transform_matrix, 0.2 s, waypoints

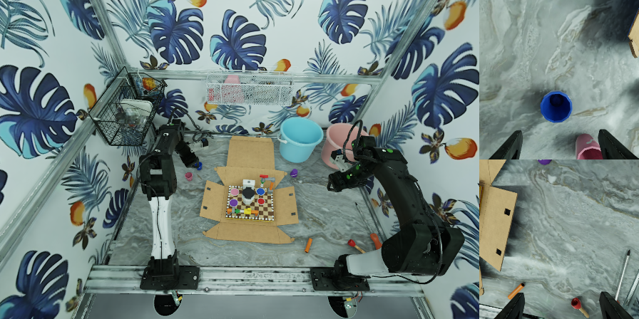R 288 -318 206, 23 7 -97, 25 -97 -1, 71. L 504 290 77, 15 -29 -95, -88 -48 0, 70. Camera -135 84 854, 64 -2 -76, 0 -100 3
right matrix: 0.940 0.253 0.231 0.288 0.244 -0.968 0.066 -0.318 0.240 -0.006 -0.971 0.206; gripper: 0.071
left matrix: 0.454 -0.878 0.153 0.504 -0.830 -0.479 -0.288 0.290 0.326 0.004 -0.945 0.077; gripper: 0.070

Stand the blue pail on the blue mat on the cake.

right matrix: 0.940 0.253 0.231 0.288 0.244 -0.967 0.067 -0.318 0.240 -0.007 -0.971 0.206; gripper: 0.070
left matrix: 0.477 -0.865 0.154 0.509 -0.814 -0.501 -0.295 0.295 0.333 0.016 -0.943 0.070; gripper: 0.071
